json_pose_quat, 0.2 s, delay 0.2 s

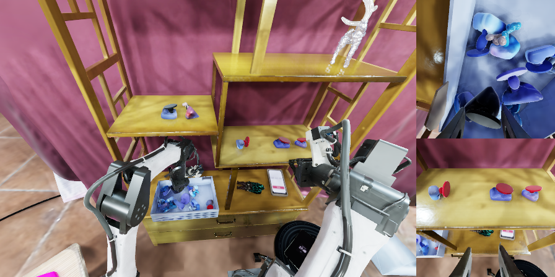R 216 -298 380, 88 0 -47, 1 -100 1, 29. L 361 80 88, 6 8 -100, -93 -37 -8, 40. Camera -86 1 724, 77 -8 -63, -8 -100 3
{"right": {"position": [0.216, -0.298, 0.380], "rotation": [0.003, 0.858, 0.005, 0.514], "gripper": 0.029}, "left": {"position": [0.361, 0.080, 0.088], "rotation": [0.049, -0.827, 0.560, -0.003], "gripper": 0.040}}

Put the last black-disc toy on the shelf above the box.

{"right": {"rotation": [0.002, 0.858, 0.006, 0.514]}, "left": {"position": [0.369, 0.073, 0.107], "rotation": [0.054, -0.824, 0.563, -0.020], "gripper": 0.037}}
